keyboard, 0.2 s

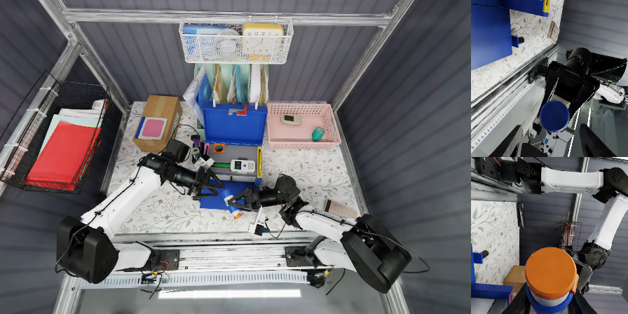R -4 655 164, -99 1 -15, 0 -100 -9, 34. L -52 645 208, 90 38 -22, 42 -90 14, 60. Camera 850, 1 89 46, 100 -1 0

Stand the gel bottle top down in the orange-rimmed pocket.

R> x34 L> d6 f4 s3
